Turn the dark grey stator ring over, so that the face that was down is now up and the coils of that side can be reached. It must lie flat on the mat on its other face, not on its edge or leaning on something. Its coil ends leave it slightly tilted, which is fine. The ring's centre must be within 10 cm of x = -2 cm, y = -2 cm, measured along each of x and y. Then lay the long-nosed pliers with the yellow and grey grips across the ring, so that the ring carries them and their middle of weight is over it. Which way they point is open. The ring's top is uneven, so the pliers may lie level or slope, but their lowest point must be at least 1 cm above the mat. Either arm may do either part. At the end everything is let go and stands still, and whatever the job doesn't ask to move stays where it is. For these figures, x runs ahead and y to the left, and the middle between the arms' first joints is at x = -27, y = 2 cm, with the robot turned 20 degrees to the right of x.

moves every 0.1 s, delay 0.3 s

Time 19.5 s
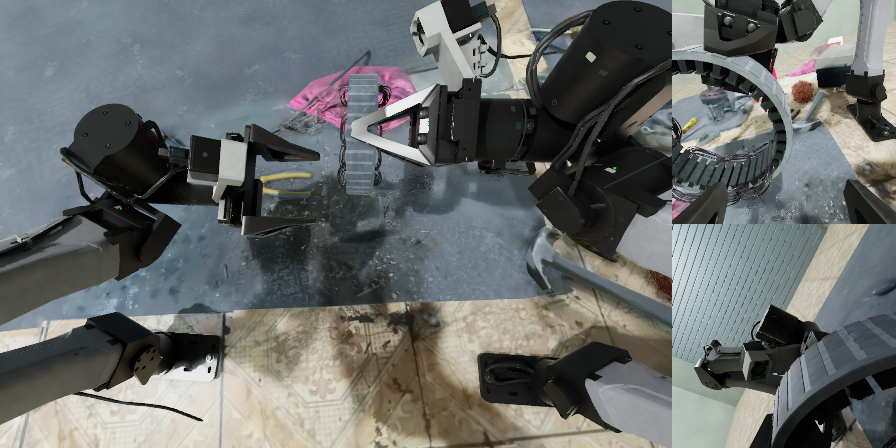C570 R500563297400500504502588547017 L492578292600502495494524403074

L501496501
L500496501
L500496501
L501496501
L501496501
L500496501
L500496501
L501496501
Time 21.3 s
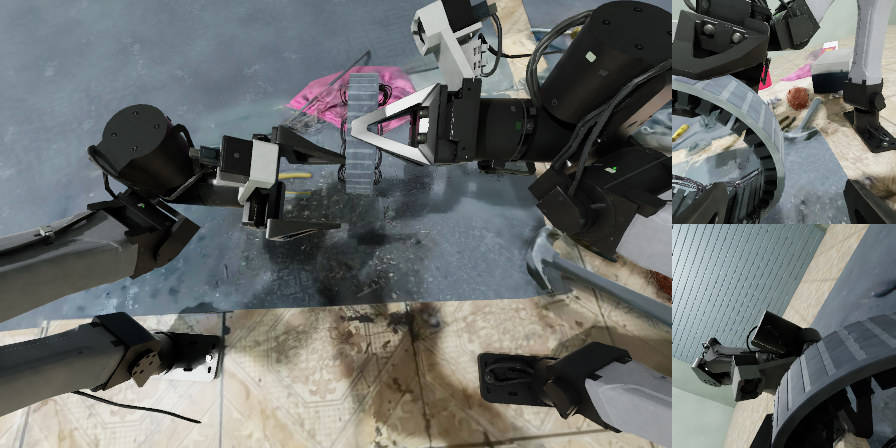C570 R500563297400500504502588547017 L500577291600501492492523403072

L510494505502498498500
L510494505502498498500
L510494504502499498500
L511493503502499498500
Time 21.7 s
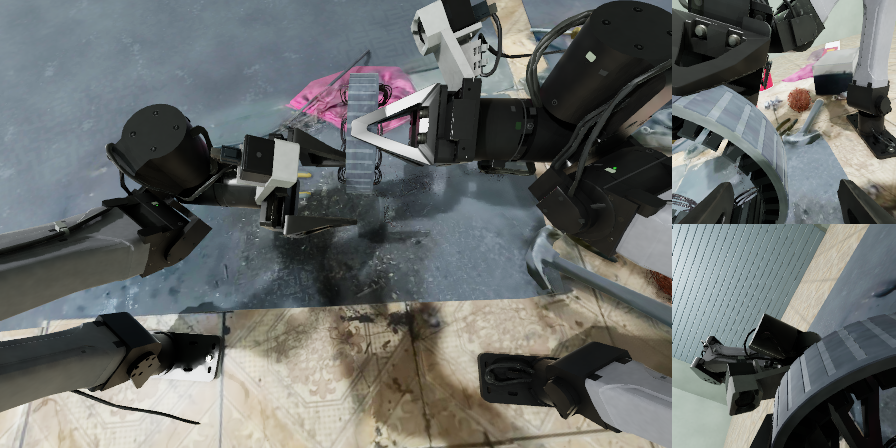C570 R500563297400500504502588547017 L504576291600501492492523403067

L509493503502499498500
L506493503503499498500
L504494504502499498500
L503494504
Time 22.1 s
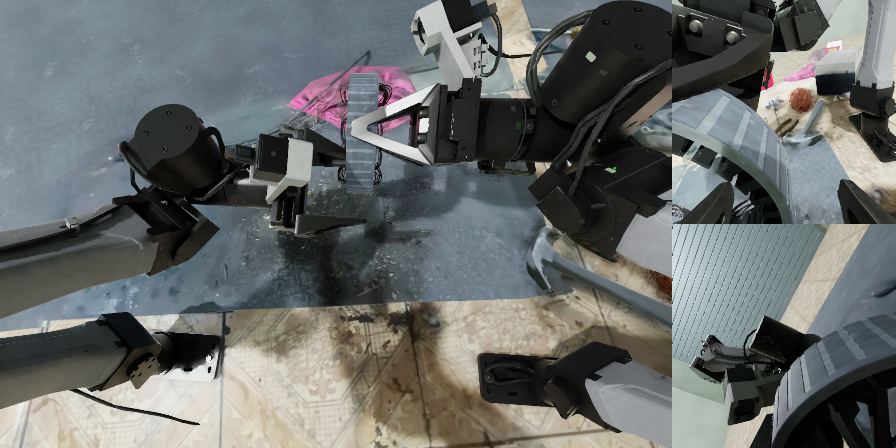C570 R500563297400500504502588548017 L507577291600501493493523403067

L503494503
L502494502502500498500
L502494502502500498500
L502494502502500498500
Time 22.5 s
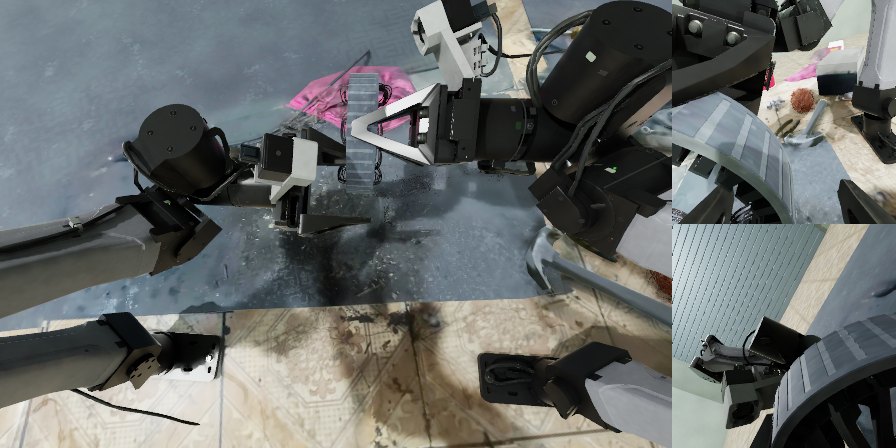C570 R500563297400500504502588548016 L508577291600501494494523403067

L502494502502500498500
L502494502502500498500
L502494502502500498500
L502494502
L501496501
L501498500
hold
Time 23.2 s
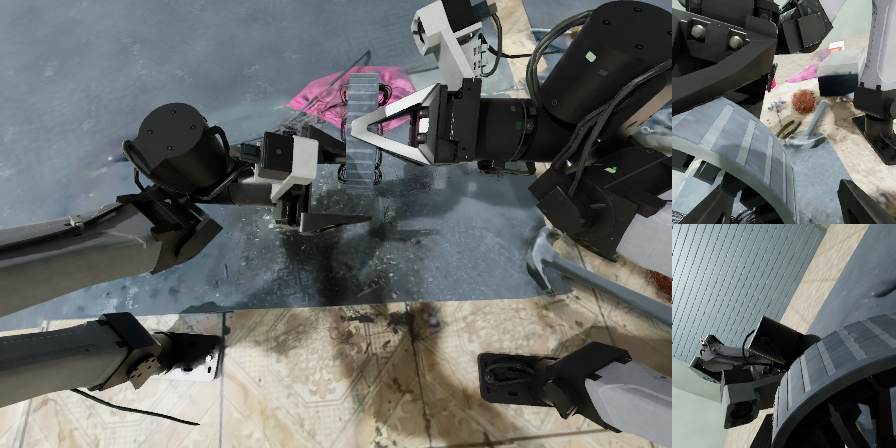C570 R500563297400500504502588548016 L508576292600500494494524403067

hold
hold
hold
L500500500500500500460
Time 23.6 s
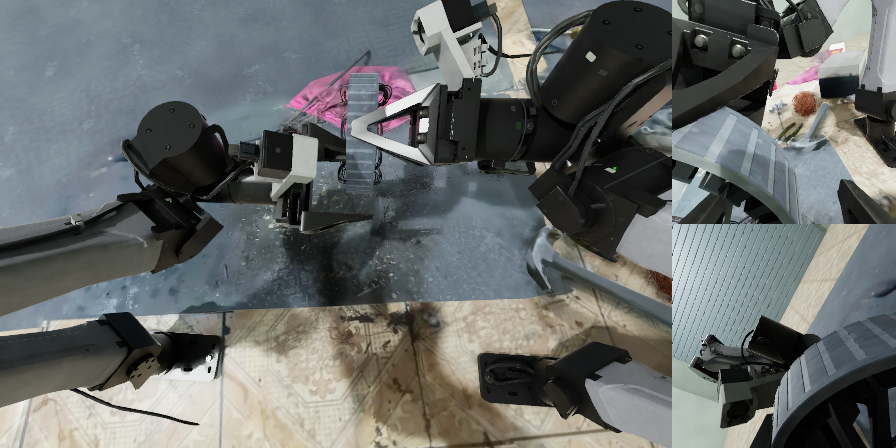C570 R500563297400500504502588548016 L508575292600499494494525403067

L500500500500500500460
L500500500500500500460
L500500500500500500472
L500500500500500500482
L499500500502500500483
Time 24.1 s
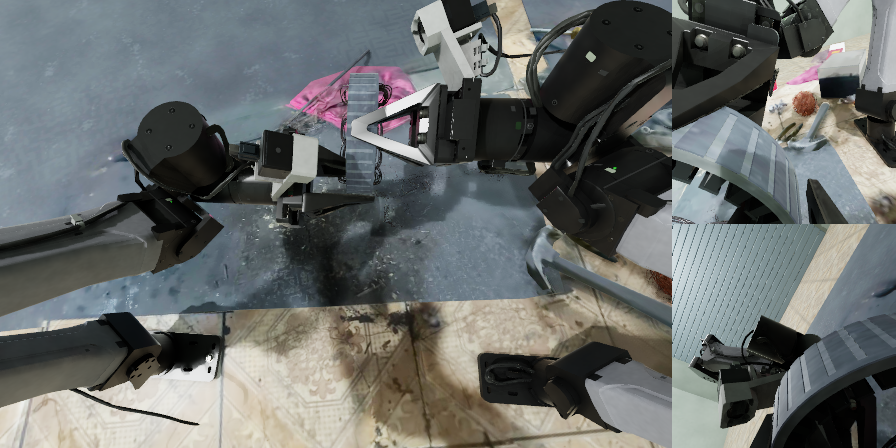C570 R500563297400500504502588548016 L508575292600499494494524403023

L499500500502500500483
R500511501494501498490 L499488500507500496490
R500521501489501496490 L499476499512500493490
R500531501484501494531 L498464498517500489490
R500540501480501492531 L497453497522500486490
R500547500476501491540 L496447496525499484490
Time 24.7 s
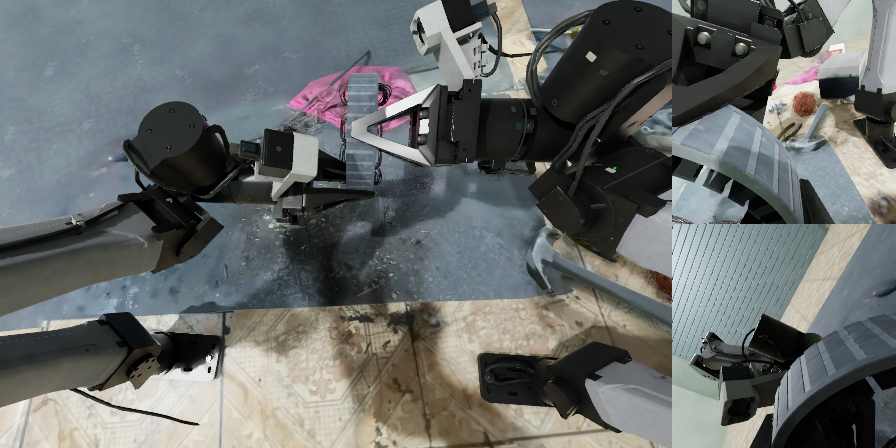C570 R500563296400500504502587548016 L508575292600499494494523403017

R501559499471501488540 L495438494529500481490
R501560499471501488538 L495438494529500481490
R501559499471500488518 L495438494529500481490
R506559498471500488500 L495438494529500481490
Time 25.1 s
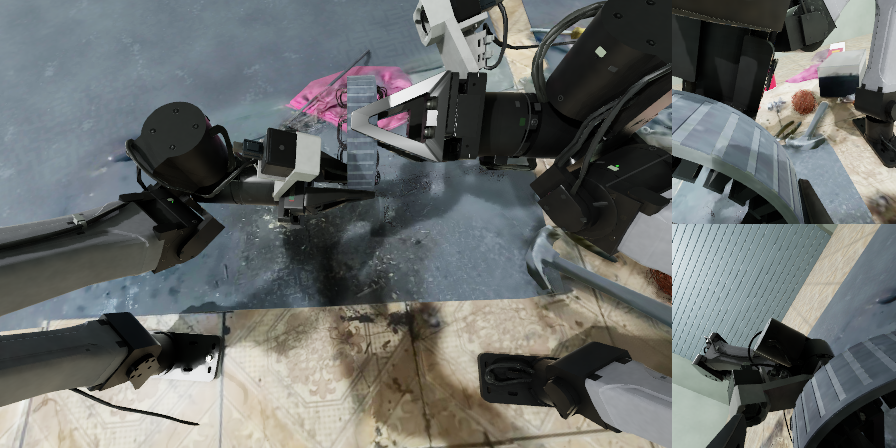C570 R500561297400498504500586552064 L508576292600500494494522403017

R512559498470500488500 L495438494529500481490
R527559496470500488500 L495442494528499483490
R541559494471500488500 L495448494526499486490
R548557491471501487500 L496463494521498493490
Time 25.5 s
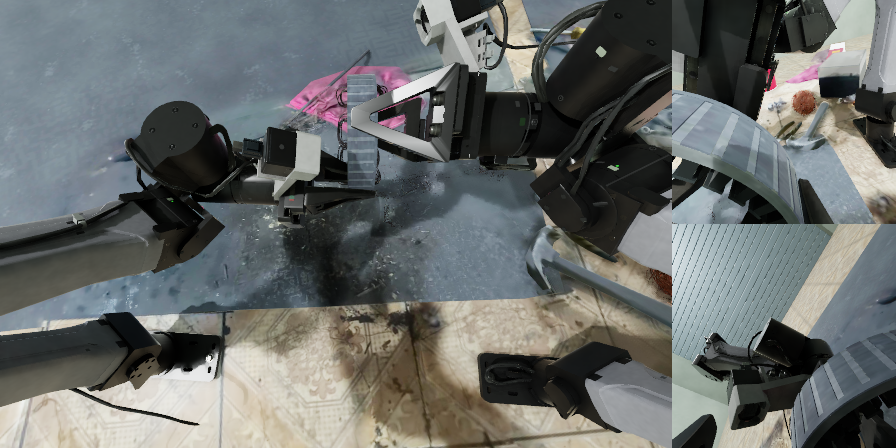C570 R500561297400498504501586552092 L509575292600500494494523403017

R546558488471501486500 L498478497515497499490
R541559491468504485500 L501494500510495507490
R537556494468507484500 L503506502506494513490
R539553495468510483500 L504513504504492517490
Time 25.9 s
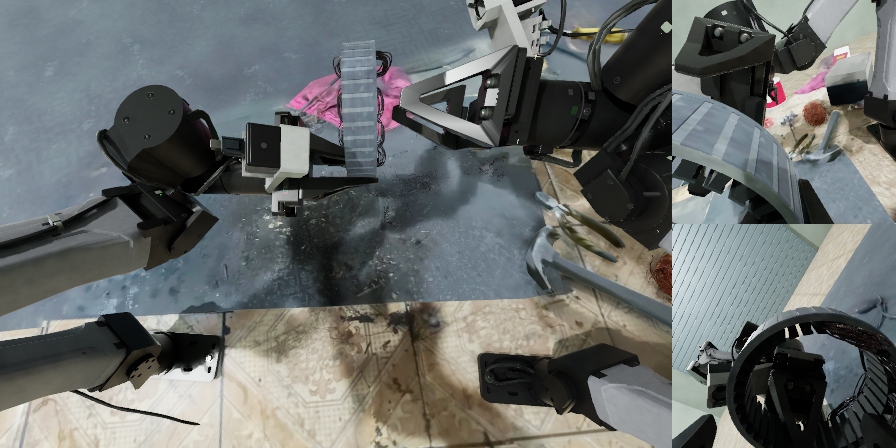C570 R513561301401502513508585553092 L508566291600495494496537407017

R542552494468513482500 L504516505503491519490
R546554494467516481500 L503518504504491521490
R548555492467518481500 L502518503504492521490
R546556488466517483500 L501517502505493522490
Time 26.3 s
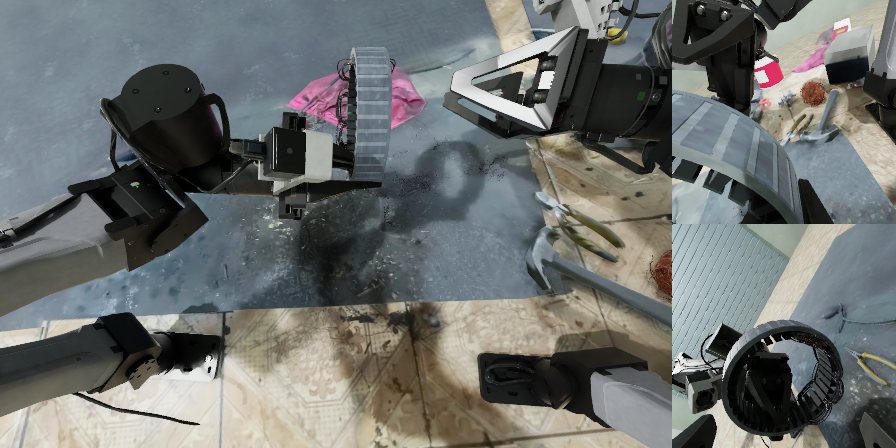C570 R525560307404513525524582552092 L510570292599511498494537407017

R544555484466517484500 L500515501505494521490
R533555480466513489500 L501515501505495521490
R523555477466509493500 L501517501505495521490
R510555474467505498500 L501522501504495522490
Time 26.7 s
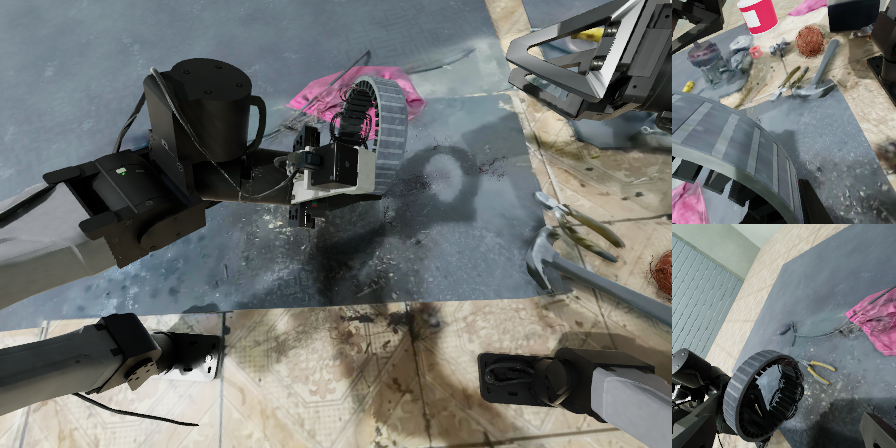C570 R541560313415528545549575544092 L511581292592538506493532405017

R503552473468502501500 L501526501503495524490
R499550473469501503500 L499528501502495524490
R498548474470500504500 L498527502502494524490
R498546474470500505500 L496525501502494524490
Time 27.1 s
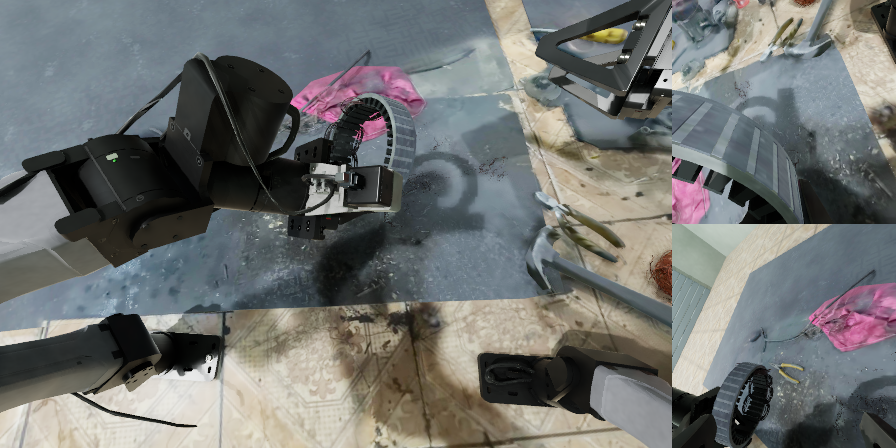C570 R549561315425538554561570536092 L510587291580560511490532406017

R498546474470500505500 L495524501502494525490
R497545475470500505500 L494525501502494525490
R497546475470501506500 L491526500502493526490
R497546475470501506500 L487528500502492527490
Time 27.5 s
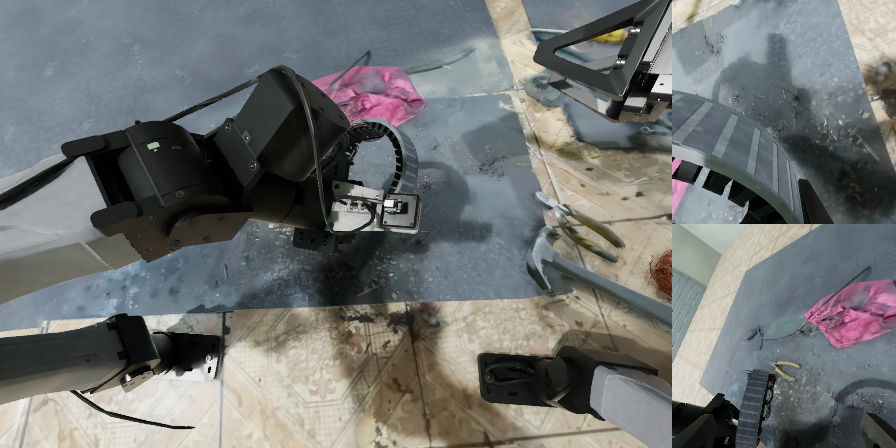C570 R549562314425539553562570535092 L509596289560579513484528405017

R497546475470501506500 L483529499501491529490
R497546475470501506500 L480529500501491530490
R497546475470501506500 L477528500502490531490
R497546475470501506500 L474528499502490531490
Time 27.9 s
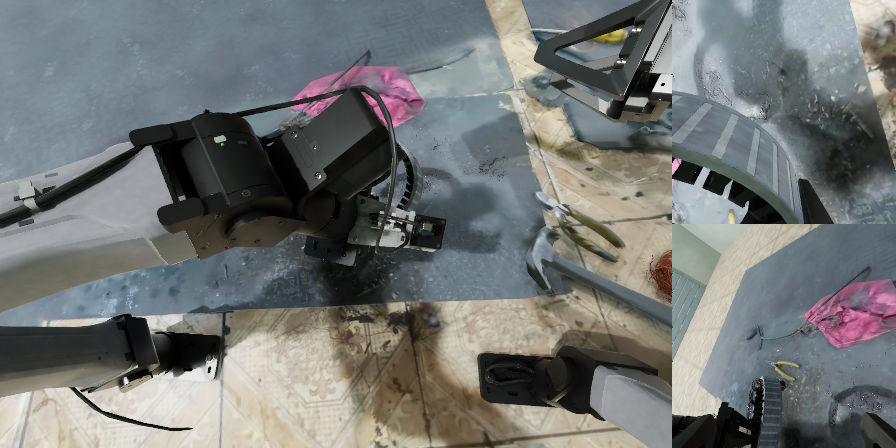C570 R549562314425540554562570535092 L509602287540590515478526406016

R497545475471500506500 L470528498503490532490
R497541477473500505500 L469532499503490529490
R497533479476500505500 L468535500503490526490
R497528482479500505500 L468540501503491521490
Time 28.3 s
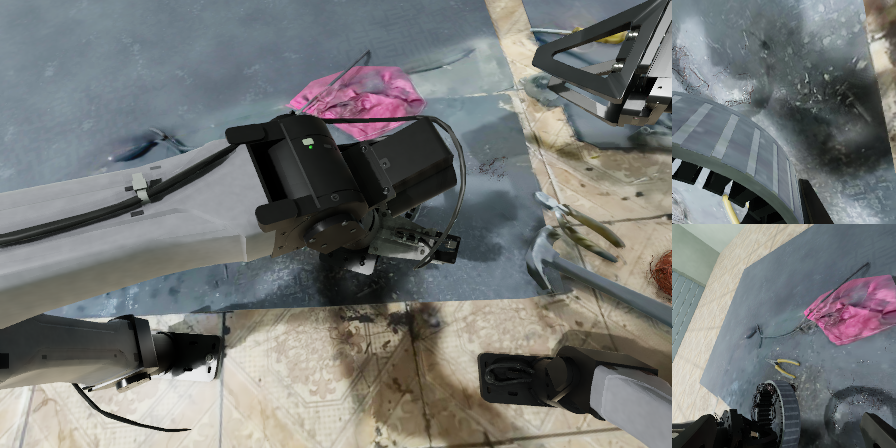C570 R549564313425541552562571533092 L509608286519597516473521406017

R497527482480500504500 L470543503503491517490
R497527483480500504500 L470547501502492516490
R496527483480500504500 L470552499500492516490
R496527483480500504500 L469552495498493517490
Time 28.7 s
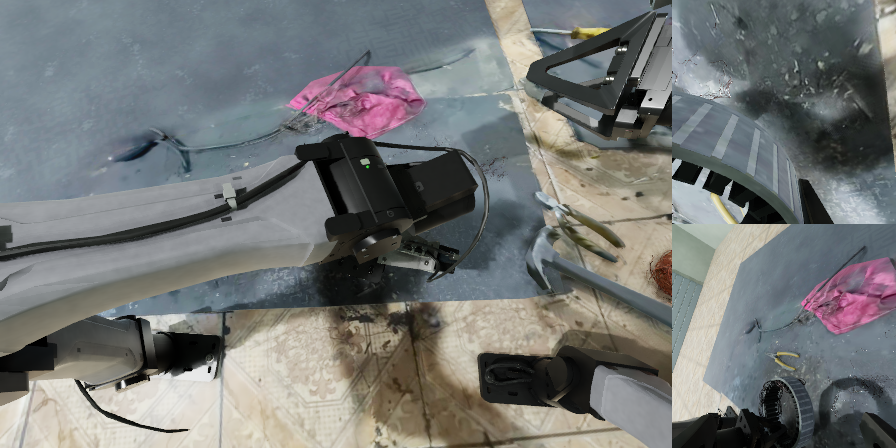C570 R550566312425543551562573529092 L508616285506598517472518406017

R496527483480500504500 L468548491496494517490
R496527483480500504500 L468539490496494516490
R497527483481499504500 L469532489495494515490
R497525483482499504500 L469526490496494514514
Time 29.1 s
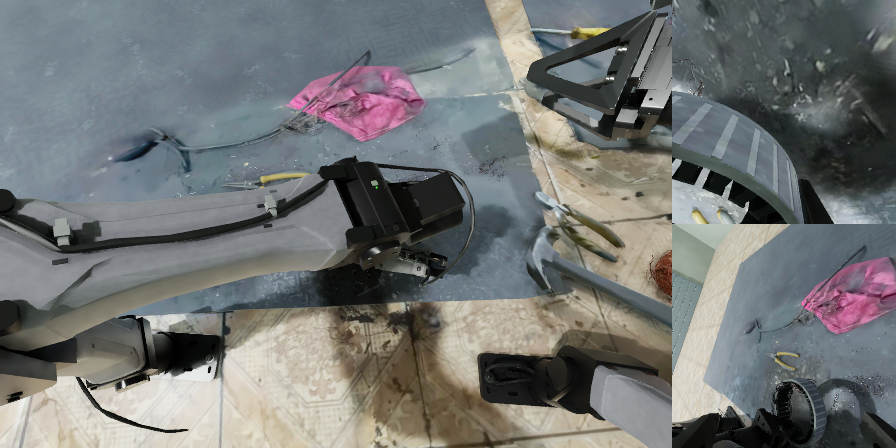C570 R550566312425543551562573529092 L507626285502599516472516405017

R497522484483499503500 L468523490496494514513
R497521484484499503500 L467522491497494515511
R497520485485499503500 L463522489496494516500
R497519485485499503500 L461523487495494517500
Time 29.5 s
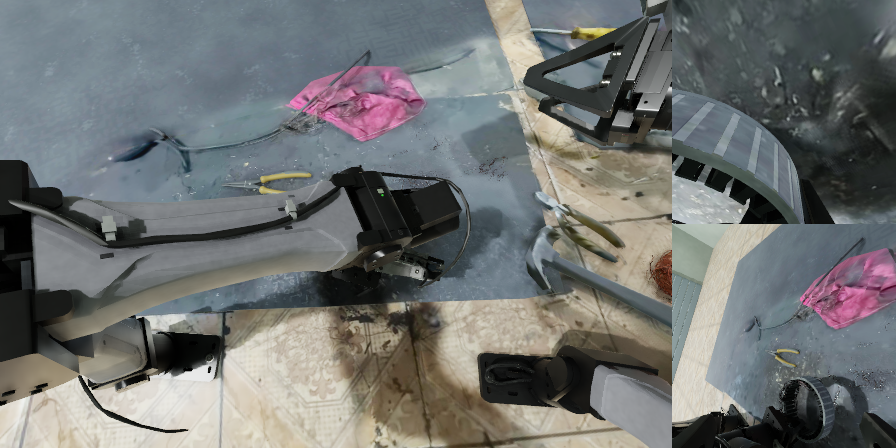C570 R550568312425544549561575526092 L507629285501599515472515405023

R497519485485499503500 L461523487495494517500
R497519485485499503500 L461518486495494517510
R497519485486499503500 L462514485495494517510
R497518485486499503500 L462501484494494517519
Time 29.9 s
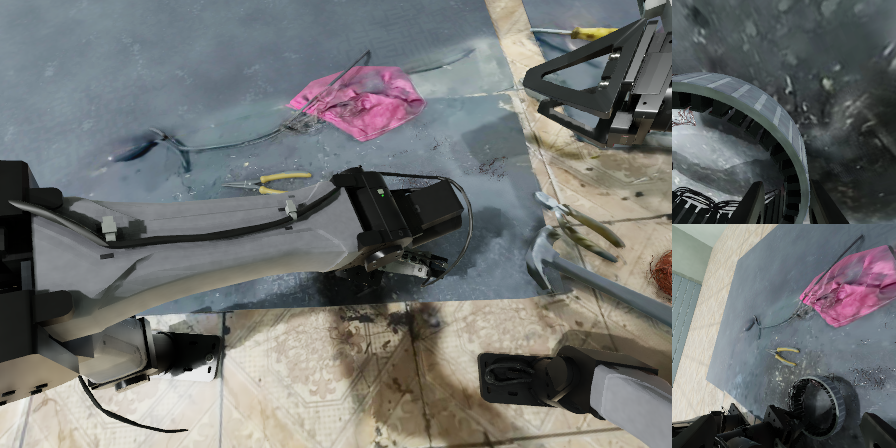C570 R549568311425545549561575525092 L508629286503599516472516405028

R497517486487499503500 L463489482494494517514
R497515486487499503500 L460475481493493518512
R497515487488499503500 L455468479493493520506
R497515487488499503500 L450476478492493522506
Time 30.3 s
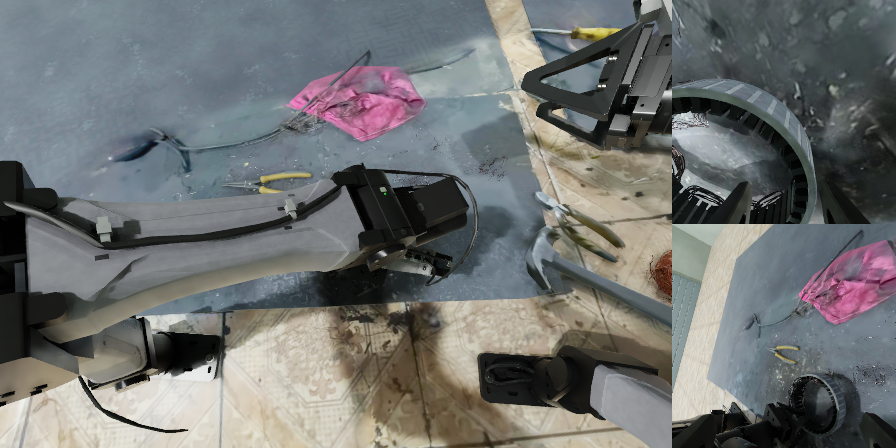C570 R549569311425545548561576524092 L511626286505598518472519406048

R497514487488499503500 L447487477491493524500
R497514487488499503500 L446506478490493526500
R497514487488499503500 L447518480491493526500
R497514487488499503500 L450524481491493525500
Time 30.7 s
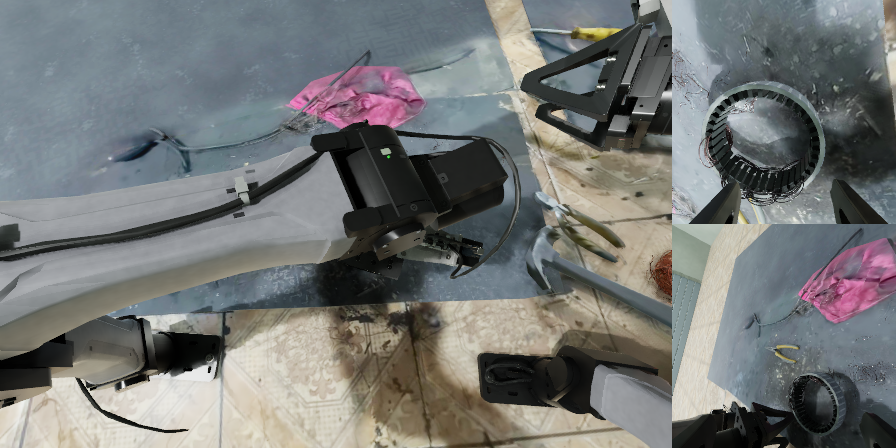C570 R549569311425546548561576523092 L514609286511597520473522406058

R497514487489499503500 L453525482491493523500
R497512487490499503500 L455525483492493522500
R497509489492499502500 L456525484492493522500
R497506490493499502500 L456525484492493522500
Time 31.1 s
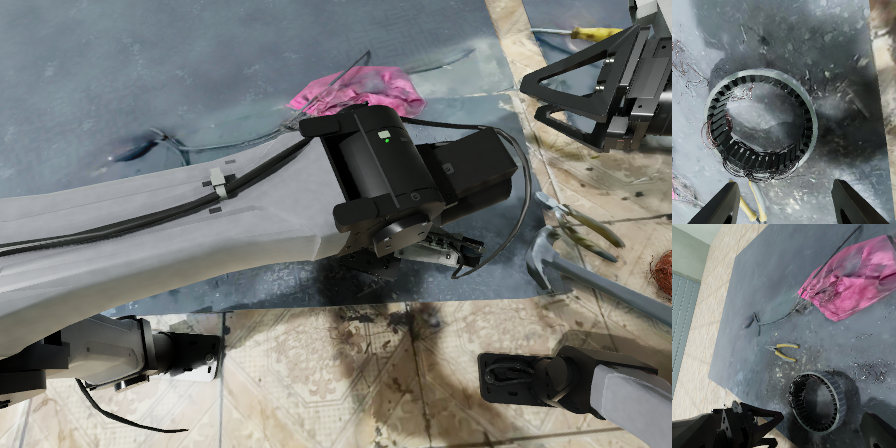C570 R549570311425546547561576522092 L512606285508598519472520406059

R497505491494499502500 L456525484492493522500
R497505491494499502500 L457525484492493522500
R498505491494499502500 L457525484492493521500
R497505491494499502500 L459524484493494521500
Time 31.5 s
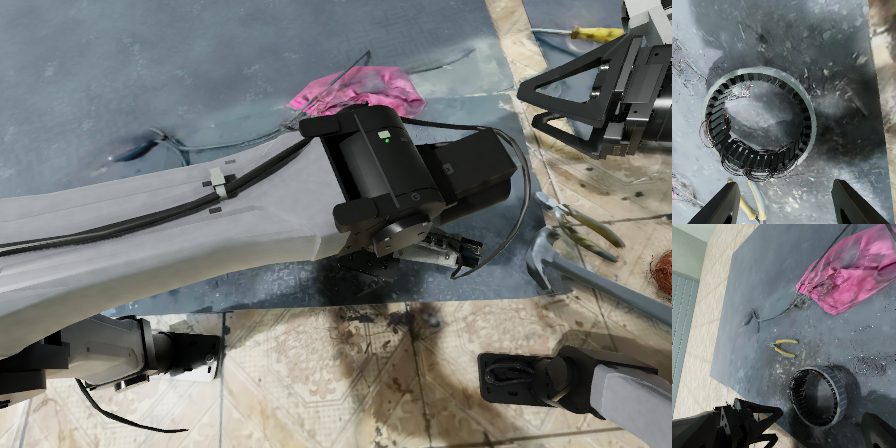C570 R549571310425547546560577520092 L512606285507598519472520406059

R497505491494499502500 L461524485493495520500
R497505492494499502500 L461524485493495520500
R497505492494499502500 L461523486493495520500
R497505492494499502500 L461523486493495520500
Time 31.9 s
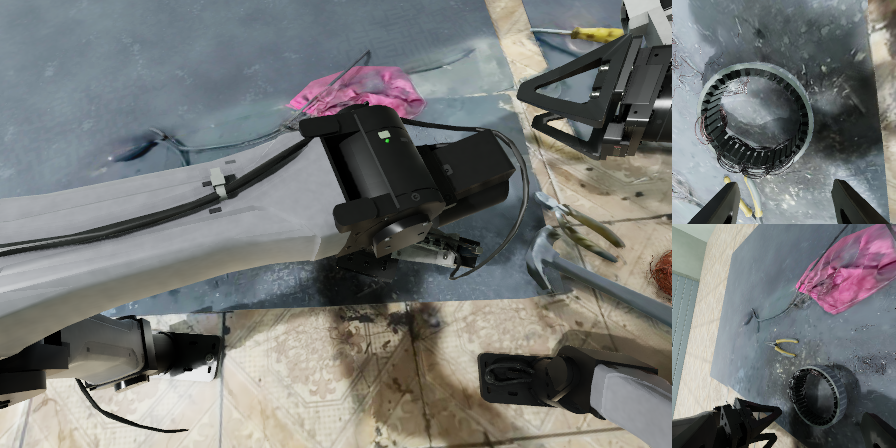C570 R549572310425548545560577519092 L511606285506598518474519405059

R497504492494499502500 L461524486493495520500
R497504492494499502500 L461524486493495520500
R498503493495499502500 L461523486493495520500
R498502494496499501500 L462523486493495519500
R498502494497499501500 L462523486493495519500
R498501494497499501500 L462523486493495519500
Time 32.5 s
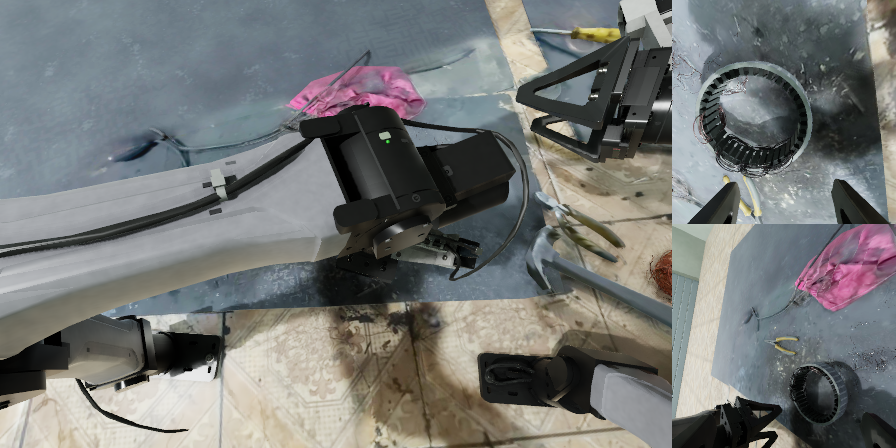C570 R549572309424548544560578518092 L510606285505598518474519405059

R498501495 L462523486493495519500
R498501495 L462523486493495519500
R498501495 L464521487493496518500
R498501495 L471516489495498515500
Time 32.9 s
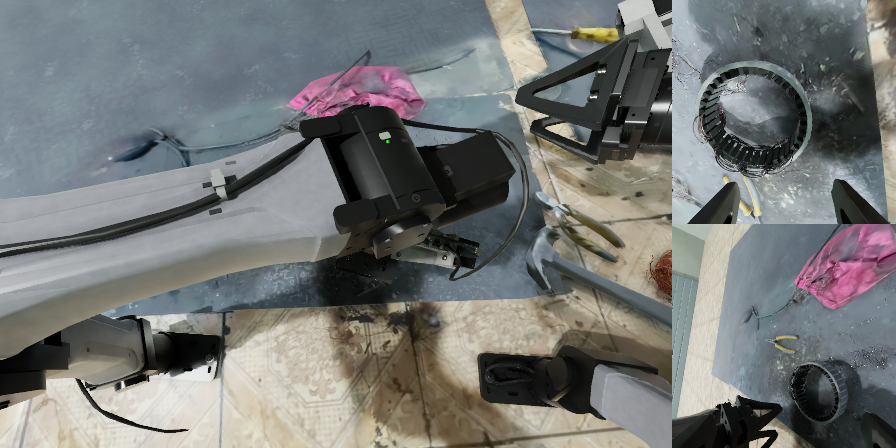C570 R549573309424549544560578517092 L510607285505598518474519405059

R498501495 L479511492496499512500
R498501495 L483509494496499510500
R498501495 L484508494497499510500
R498500496 L484508494497500510500
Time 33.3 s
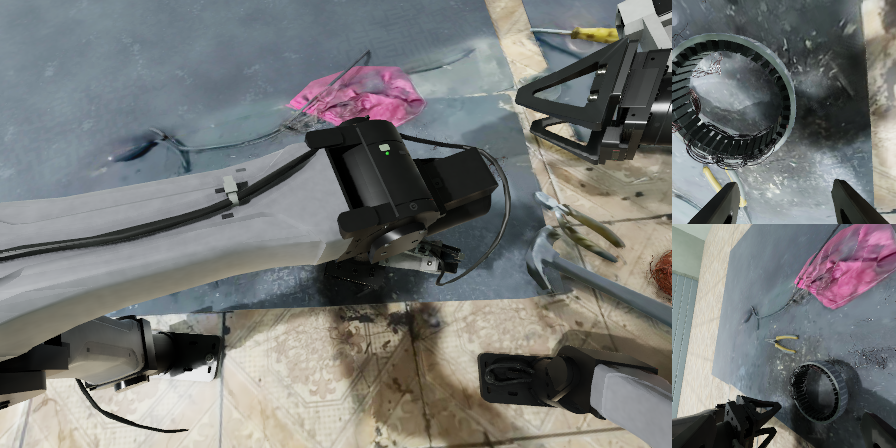C570 R549573309424549544560578517092 L505610283497599515476514404059

R498499497 L485508495497500509500
R499499498 L485508495497500509500
R499498499 L485508495497500509500
R499498499 L485508495497500509500
